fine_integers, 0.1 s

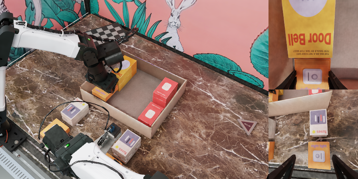R 116 -96 97, 54 10 -84, -2 -99 -13, 83. L 355 105 59, 26 3 -96, 4 -100 -2, 62. Camera -98 -377 813, 52 39 -76, 60 -80 0
11574,-9602,9678,-29034,774,-8432,8328,35518,10544,5908,-30859,-567,-4158,6237

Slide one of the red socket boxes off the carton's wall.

17852,-10284,12628,-30308,351,-7720,8320,31604,11191,13639,-31000,-634,-4546,5488
